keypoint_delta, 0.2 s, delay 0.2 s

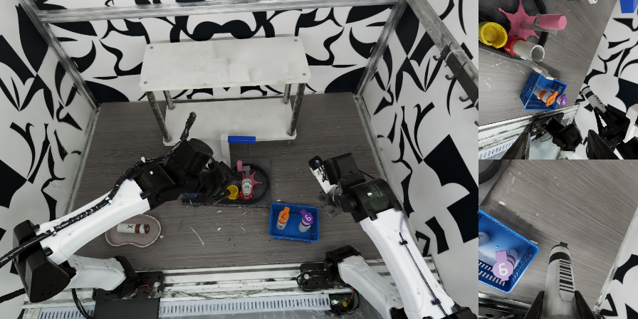R 245 732 332, 9 90 44, 84 -30 45, 29. L -34 696 350, 65 71 29, 60 -70 38, 55. Camera 933, -2 85 53, 100 2 0

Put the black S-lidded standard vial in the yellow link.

R426494519421420582400431575 L460477532526457488556469457
